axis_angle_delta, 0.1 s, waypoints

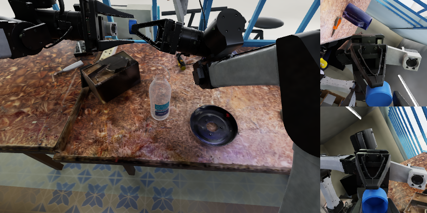R 415 -27 291, 4 98 22, 87 7 -48, 29. L 411 -8 294, 3 -100 -8, 50 -6 87, 48. Camera 59 -77 486, 58 0 -81, 0 -100 0

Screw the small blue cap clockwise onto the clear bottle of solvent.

right position: 0.0 0.0 0.1; rotation: -0.76 0.59 0.27 0.2; gripper: 1.9
left position: 0.3 0.0 0.3; rotation: -0.29 -0.48 0.83 1.2; gripper: 4.8
